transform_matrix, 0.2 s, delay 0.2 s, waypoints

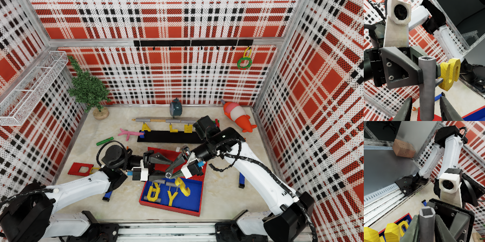R 123 -29 332, -43 86 -28, 66 51 55, 18. L 152 -20 295, -23 -97 11, -73 10 -68, 37. Camera -124 -61 882, 65 -1 -76, -1 -100 0
right matrix: -0.614 0.663 -0.428 0.123 -0.052 0.508 0.860 -0.029 0.788 0.550 -0.277 0.332; gripper: 0.018
left matrix: -0.646 -0.726 -0.234 0.152 0.238 0.099 -0.966 -0.020 0.725 -0.680 0.109 0.295; gripper: 0.037

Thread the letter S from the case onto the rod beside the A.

right matrix: -0.617 0.658 -0.431 0.123 -0.049 0.515 0.856 -0.029 0.785 0.549 -0.285 0.331; gripper: 0.013
left matrix: -0.646 -0.733 -0.211 0.154 0.223 0.083 -0.971 -0.021 0.730 -0.675 0.110 0.295; gripper: 0.038
